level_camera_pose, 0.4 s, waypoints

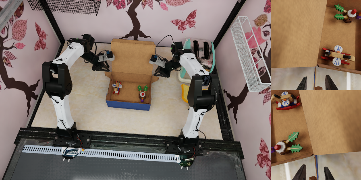R 140 783 570, -62 78 13, 24 4 97, 28. L -155 780 599, 63 77 0, 4 -3 -100, 28. Camera 915, 2 87 50, 100 -2 0
R535696393438578513524504597028 L461695400563577500504497400028

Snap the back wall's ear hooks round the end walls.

R535704393437577512524504597028 L461704400563577498503496400028
